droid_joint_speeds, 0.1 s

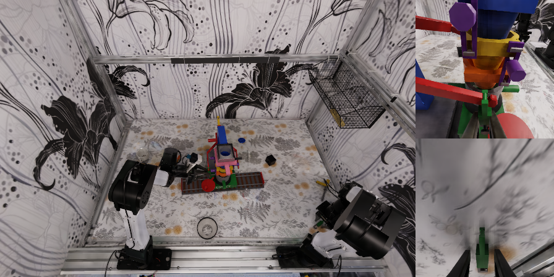R joints -43 83 36 -50 -2 16, 127 -419 16, -7 11 -99, -87 -50 0, 29. L joints -13 110 44 33 71 25, 323 65 111, 4 -98 -21, -99 -6 8, 12. Camera -129 58 897, 64 0 -77, -1 -100 -1

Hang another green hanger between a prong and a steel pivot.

[0.00, 0.00, 0.00, 0.00, 0.00, 0.00, 1.00, 0.00, 0.00, 0.00, 0.00, 0.00, 0.00, 1.00]
